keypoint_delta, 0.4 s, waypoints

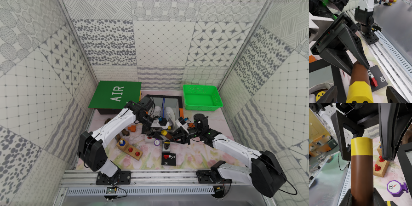R 112 673 292, -96 16 -21, -12 47 88, 26. L 62 638 308, 77 54 -34, -43 5 -90, 67. Camera 886, 2 77 63, 100 -2 0

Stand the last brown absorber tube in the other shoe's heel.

R500500500497512523503488477 L498490496502502502504494510
